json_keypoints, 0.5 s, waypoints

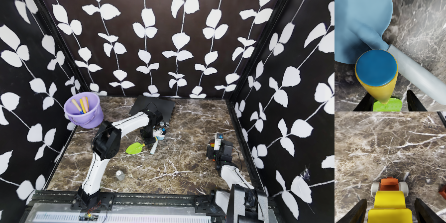R 289 -347 46, 74 -6 -67, -8 -100 0, 70. L 321 62 29, -13 9 -99, -91 -42 8, 47. Camera -124 -55 875, 64 0 -77, 2 -100 2
{"right": {"points": [200.3, -339.5, 126.3, 292.6, -302.5, 45.6, 285.2, -391.7, 45.8]}, "left": {"points": [336.1, 51.2, 147.4, 290.2, 48.4, 31.6, 351.3, 76.5, 26.3]}}

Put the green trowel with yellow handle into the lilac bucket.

{"right": {"points": [200.9, -339.7, 242.0, 291.1, -302.4, 159.0, 283.4, -391.7, 159.0]}, "left": {"points": [337.5, 48.8, 144.4, 302.4, 43.7, 25.0, 363.1, 72.3, 24.8]}}
